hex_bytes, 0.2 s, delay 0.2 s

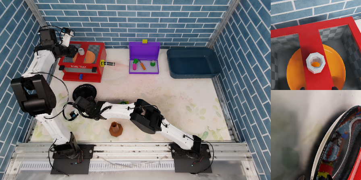R -278 813 398, -41 66 63, -36 -75 55, 22. L -359 629 655, 21 64 74, 96 0 -27, 29. Camera 833, 1 86 51, 100 -1 0

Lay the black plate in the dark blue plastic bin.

7FF7DD80A800800800FFF800800800800800800AE7
